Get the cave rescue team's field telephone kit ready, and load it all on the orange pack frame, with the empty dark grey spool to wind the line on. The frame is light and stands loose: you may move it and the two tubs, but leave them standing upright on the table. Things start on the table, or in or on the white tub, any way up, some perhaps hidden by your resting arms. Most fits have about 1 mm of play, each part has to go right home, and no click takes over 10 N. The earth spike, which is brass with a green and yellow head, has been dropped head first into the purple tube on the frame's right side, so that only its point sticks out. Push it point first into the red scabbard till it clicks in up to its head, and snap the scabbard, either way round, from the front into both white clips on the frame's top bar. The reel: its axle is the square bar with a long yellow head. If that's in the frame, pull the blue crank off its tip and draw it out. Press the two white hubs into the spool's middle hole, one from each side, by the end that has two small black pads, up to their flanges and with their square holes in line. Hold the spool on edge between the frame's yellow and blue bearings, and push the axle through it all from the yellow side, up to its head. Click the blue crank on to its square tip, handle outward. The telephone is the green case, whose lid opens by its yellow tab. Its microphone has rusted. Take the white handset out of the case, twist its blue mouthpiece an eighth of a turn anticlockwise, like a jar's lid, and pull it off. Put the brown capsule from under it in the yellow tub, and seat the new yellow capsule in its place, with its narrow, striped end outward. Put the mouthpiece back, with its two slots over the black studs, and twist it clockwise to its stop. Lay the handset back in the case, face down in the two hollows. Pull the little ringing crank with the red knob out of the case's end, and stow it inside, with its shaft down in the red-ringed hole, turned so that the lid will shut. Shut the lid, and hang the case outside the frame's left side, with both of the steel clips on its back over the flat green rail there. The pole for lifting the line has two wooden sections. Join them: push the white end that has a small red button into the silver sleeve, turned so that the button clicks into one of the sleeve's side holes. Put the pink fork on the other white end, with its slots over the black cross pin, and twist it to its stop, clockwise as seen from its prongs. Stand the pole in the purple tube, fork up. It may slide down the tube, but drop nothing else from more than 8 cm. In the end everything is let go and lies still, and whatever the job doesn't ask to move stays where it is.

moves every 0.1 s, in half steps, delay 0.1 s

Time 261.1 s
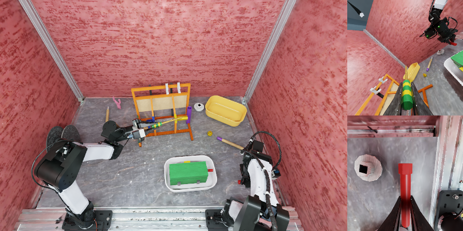C550 R587708319527596499501498400017 L483659365597485520525571434016

R498498504
R498500504
R498500504
R498500504
R498500504
R491494520504478502490 L501494483480504498490
R483488534507454503490 L505488466459510495490
R473478556510420501490 L506482440428516490490
R463470574513396499490 L507486420403522487490
R455462584516380495490 L506498419389524488490
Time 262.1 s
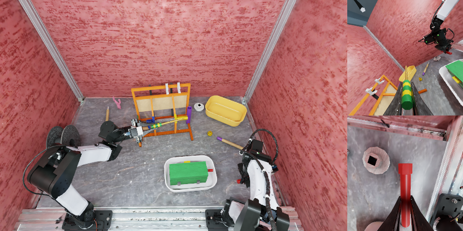C550 R585706322526596506523500403017 L483654360597484517523557422016

R452458586518372491490 L503506428386522490490
R448454583519370486490 L504518446396518495490
R443450584523368481490 L509524457407514498490
R438444583527366474490 L522530475432508500490
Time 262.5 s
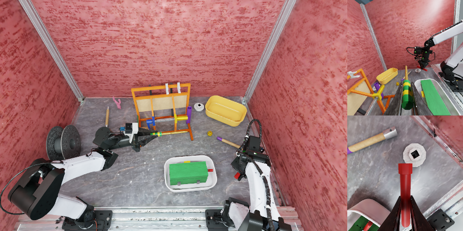C550 R578700332519595526574503433017 L484649347598485512514514402016

R436440579530366472490 L531534490452504501490
R431434575533368466490 L526534500469500503490
R429428572538370463490 L514532508479498504490
R424424568542372458490 L505528511486496504490
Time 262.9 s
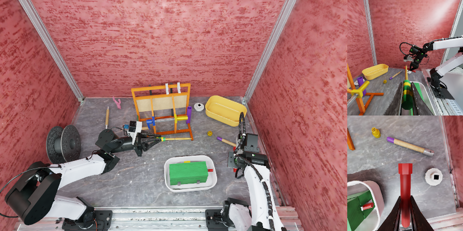C550 R570693340509590544599495490017 L487650343598486511510493401016

R424418563547374455490 L504524510490496504490
R421414555551376453490 L504522507495498503490
R418410550554378450490 L504522507495498503490
R416406542559382447490 L504522507
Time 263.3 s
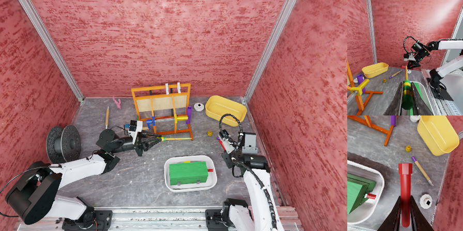C550 R561685346495581559585473545017 L487651344598487512511490401016

R413404537563384445490 L504522507
R417406530564394447490 L504522507
R423408524565402449490 L503520505
R434418519559418459490 L503520505
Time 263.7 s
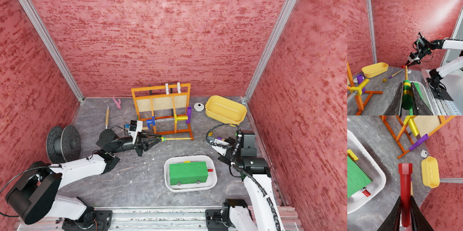C550 R550675349479570569541442571017 L487651344598487512511490401016

R443426514552432466490 L503518505
R457440514540454480490 L502516503
R467452515529470489490 L502516503
R476462515522482498490 L502516503
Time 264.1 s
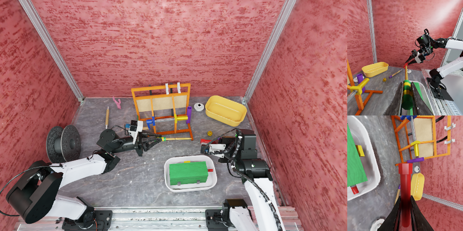C550 R545669349469562572509427567017 L487652344598487513511489401016

R481466514517486501490 L502516503
R481466514517490504490 L502516503
R482468513517490504490 L502514503
R482468513515492505490 L501514502
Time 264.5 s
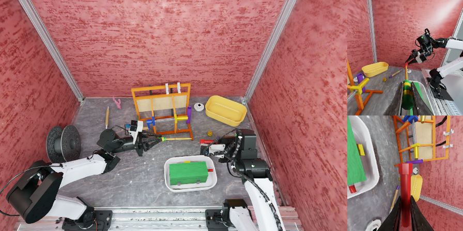C550 R544668350468561572505425566017 L487652345598488513511489401016

R482468513515492505490 L501512502
R482468513515492505490 L502510499
R482468513515492505490 L502510499
R482468513515492505490 L502510499
R482468513515492505490 L502510499
R482470513515492505490 L502510499
R487472513513494506490 L502510499
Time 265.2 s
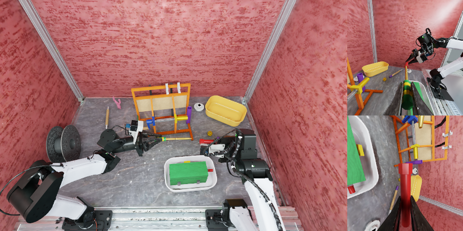C550 R543667350467560573504424565017 L488652345598488513512488401016

R492478510509496504490 L500510500
R493484507507498503490 L500508500
R494486506507498503490
R494488506507498503490
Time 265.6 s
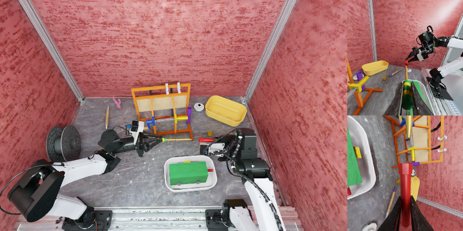C550 R543666351465558574504422563017 L488654345598489513512487402016

R496488505506498501490
R496490505
R496490505
R496490505
R496490505
R496490505
R496490505
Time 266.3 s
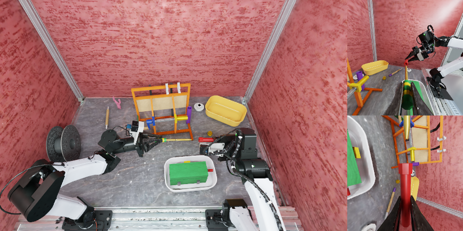C550 R542665351465557574504422562017 L488654345598489513512487402016

R498492504
R498496501
hold
hold
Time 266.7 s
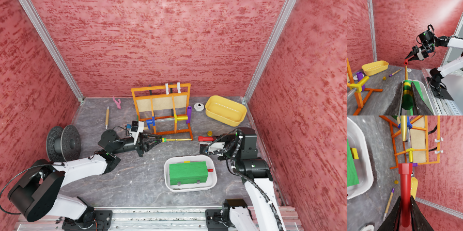C550 R542664351464556575504421561017 L488654345598489513512488401016

hold
L508500502
L517502504500502500490
L514500503
L515494505
L516484507504500495490
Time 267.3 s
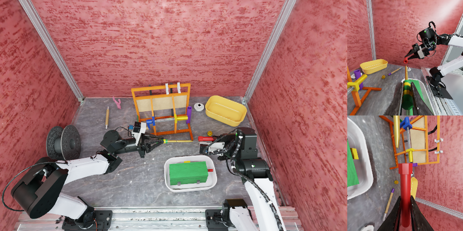C550 R542664351464556575504421561017 L489656345599490513511486402016

L519482507506502494490
L520480509505502492490
L520476509505502492490
L519472507506502491490
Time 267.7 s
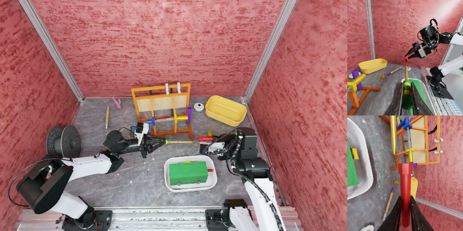C550 R542664351464556575504421561017 L491658345599490512510486402016

L514470508505500492490
L509470506505500492490
L506472506503500493490
L505472504504500495490
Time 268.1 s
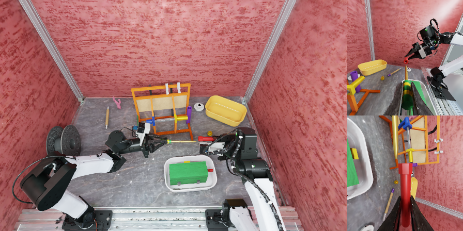C550 R542664351464556575504421561017 L493658346599489511510487401016

L506474506
L506474506
L505476504
L505476504
L505478504
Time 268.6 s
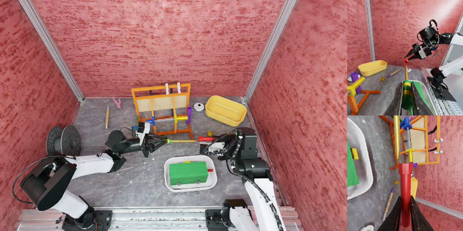C550 R542664351464556575504421561017 L493658346599488511510487401016

L505478504
L505478504
L505478504
L505478504
L505480504
L504488502
L501496502
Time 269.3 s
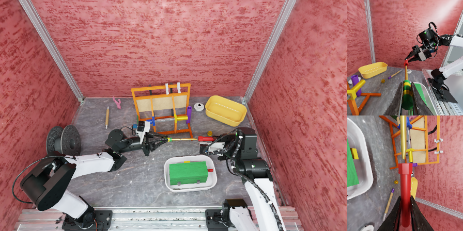C550 R542664351464556575504421561017 L493655346599487511510489401016

hold
hold
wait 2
L504500500
L510500501500502500490
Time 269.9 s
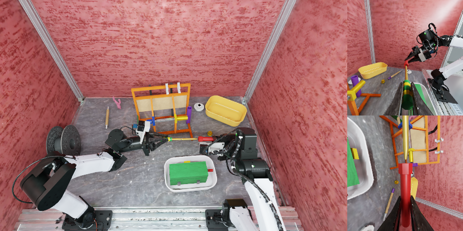C550 R542664351464556575504421561017 L494655346598487511510489401016

L514502501
L515504502
L515508502
L514506503
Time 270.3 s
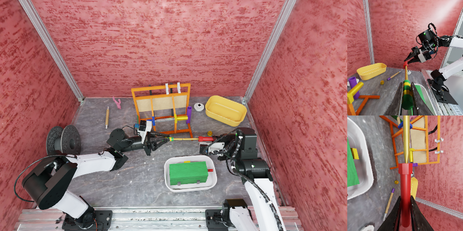C550 R542664351464556575504421561017 L495655346599486510509489401016

L511504503
L507504500
L503502501
hold
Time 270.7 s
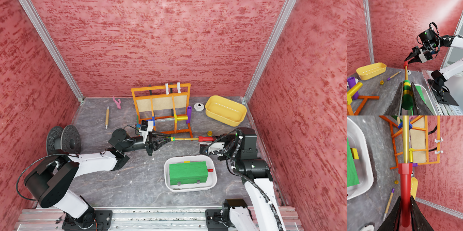C550 R542664351464556575504421561017 L497655347599486510509488401016

hold
L503502501
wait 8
L513504502
L527504502
L537506503
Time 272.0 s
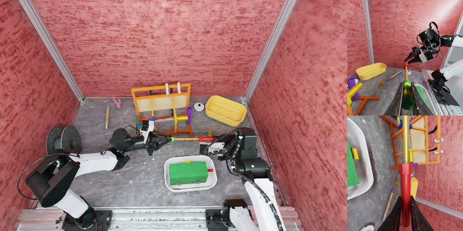C550 R542664351464556575504421561017 L498655347599487510509489401016

L539504502
R494498499499498503490 L539506502
R492496498500496504490 L539506502
R489496497500496504490 L539508499498502501490
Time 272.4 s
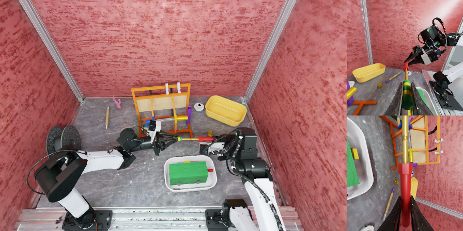C550 R542664351464556575504421561017 L505656347599487510508489401016

R486494497500494504490 L540510501
R488496496500494504490 L542510500
R486496497500494504490 L544510499
R486496497500494504490 L542510500
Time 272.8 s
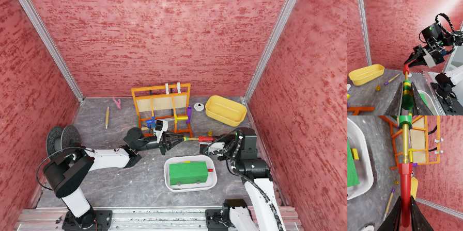C550 R542664351464556575504421561017 L511657348599486509508489401016

R489496497500494504490 L542510500
R489496497500494504490 L542512500
R489496497500494504490 L540512501
R489496497501494502490 L529510501
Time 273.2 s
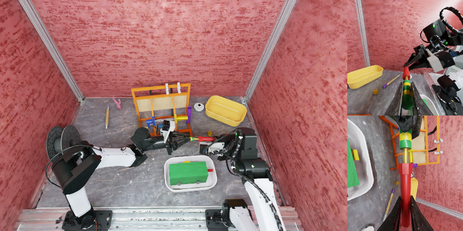C550 R542664351463555575504421561017 L518657348599486509508490401016

R489496497 L524510501
R491494496 L522510501
R491494496 L523510500
R491496496 L519510500
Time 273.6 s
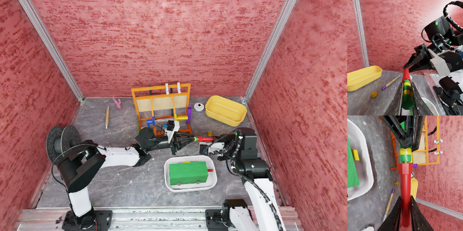C550 R542664351463555575504421561017 L521658348599486509507490401016

R482494494500492504490 L512512497497502502490
R477492493501488506490 L510514494
R474490492501486509490 L510514494
R471490492501484509490 L510514494495502503490
R469490491501484509490 L511516491495502503490
R468488489501484509490 L511516491495502503490
R468488489502484511490 L511516491495502503490
R469488491501484509490 L511516491495502503490
R469488491501484509490 L511516491495502503490
R469488491501484509490 L509516492495502503490
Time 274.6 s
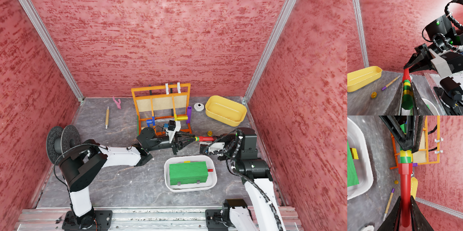C550 R542664351464556575504421561017 L522658349599486509507490401016

R468486489502484511490 L509516492495502503490
R468488489502484511490 L509514492495502503490
R468488489502484511490 L509514492493502504490
R468488489501484509490 L509514492493502504490
R469488491501484509490 L509514492495502503490
R469490491501484509490 L509514492495502503490
R468488489502484511490 L509514492493502504490
R468488489502484511490 L509516492493502504490
R468488489501484509490 L509516492493502504490
R469488491501484509490 L509514492495502503490
R468488489501484509490 L509514492495502503490
R468488489502484511490 L509514492495502503490
R476490491500488507490 L505508497497502502540
R483494496500492504490 L500500500500500500540
R496498500501498502490 L500500500500500500531
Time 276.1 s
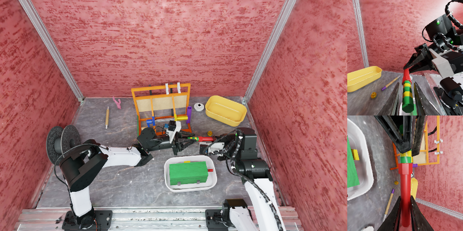C550 R541664351462555574504421561017 L523658348599486509507490401041

R512500504501506497490 L494500506500498500505
R512502504501506497490 L493498507
R509500504 L493498507
R508498505 L477496505
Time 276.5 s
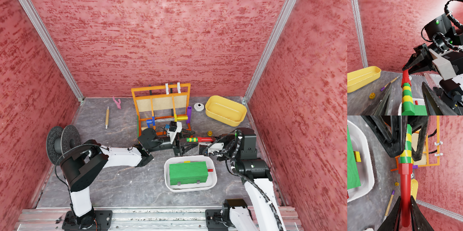C550 R540665351461555574504421561017 L523658348599486508507490401058

R508498505 L462492502
R508496505 L439486500
R507496503 L420478495
R507496503 L414470532481488495500
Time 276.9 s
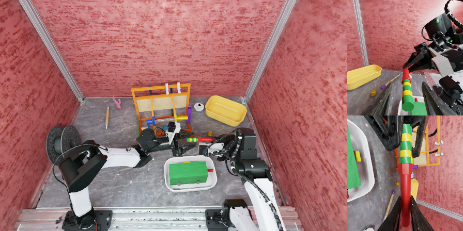C550 R541665351462556574504421561017 L520659348599487510508489401058

R507496503 L421470562463478492500
R508496505 L427486606435462486500
R507498503 L428504638414450482500
R505496504 L417508659403440472500
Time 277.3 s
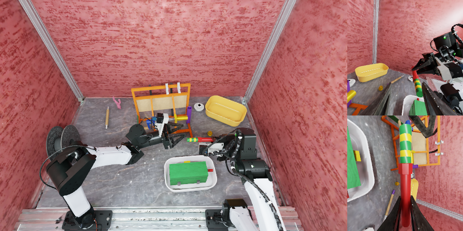C550 R541665351462556574504421561017 L510655358596485524519473406058

R505496504 L408502667403434464500
R505496504 L393502666407430451500
R504496502 L383512661408428446500
R503486531498520515490 L368522651416428439476
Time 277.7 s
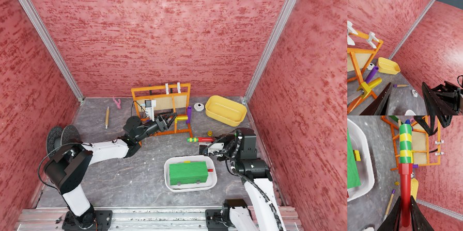C550 R541665351463556574504421561017 L498654382580489559537432437058

R502478557493538530490 L358528643420426434476
R495460599492560556490 L348528626431426430488
R490442628493578577490 L345526611439424427500
R483416644505590596490 L360522586452434433500
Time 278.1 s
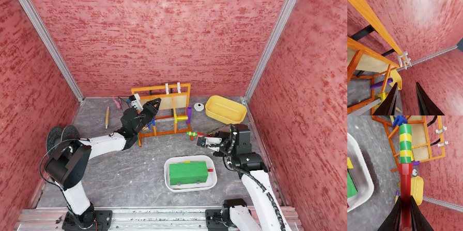C550 R540668358467559574524430567017 L479656402550495587528406479035

R478400647514598607490 L378522565464442442500
R468392639520596617490 L416520540476462461500
R463390635524594624490 L446518523485478476500
R460396626528588630490 L468514513492488486500
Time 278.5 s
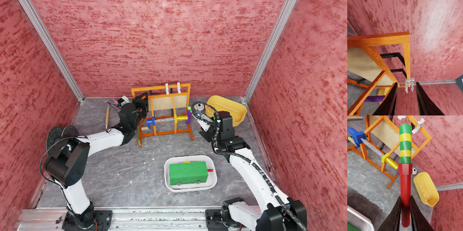C550 R533666377477552582575456549017 L465657411525501597506400499035

R454398617530584634490 L475508508496494493500
R449402604534578639490 L479506508497496495500
R445402594536574642490 L479506508
R443408579540570646490 L479504508
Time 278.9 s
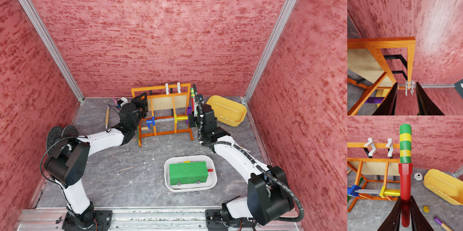C550 R523664393486539591599505514017 L464658412523502597503400501035

R442414571542566648490 L481506507
R441424557544560652490 L481506507
R442430547545554653490 L481506507
R448436534543548647490 L481506507
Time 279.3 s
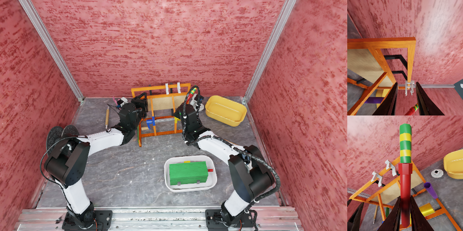C550 R510664402494524597577563489017 L464658412523502597502400501035

R455440525542542638490 L481506507
R466440521540536619490 L484506505
R475444520536530600490 L492504502
R488446531528522572490 L499506498
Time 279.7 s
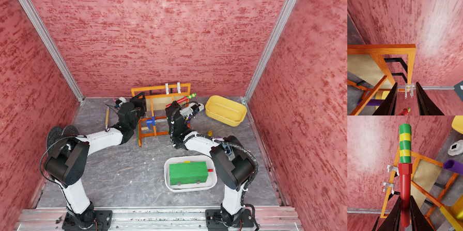C550 R501664406502511599529595489017 L461658413521502598501400501035

R496450540523518549490 L502504499
R501452532516512530490 L502504499
R503460520513510518490 L501504497
R508466509510508513490
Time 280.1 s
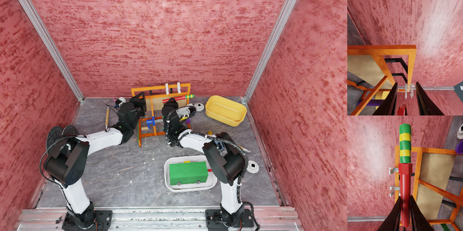C550 R498662410505506600507600494017 L461658413521502598501400502035

R508468509510508508490 L501504497
R508468509510508508490 L499504498
R508468509509508506490
R508468509509508506490
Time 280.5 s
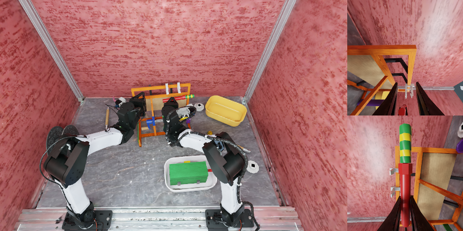C550 R498662410506505600505600494017 L461658413521502598501400502035

R506468510509506506490
R506468510509506506490 L499504498
R505468509509506506490
R505468509509506506490 L501504497
R506468510509506506490 L501504497
R506468510508506505490
R506468510508506505490 L507494515
R506468510508506505490 L512488530503500501500
R506470510508506505490 L515482540
R508470509508506505490 L513482532
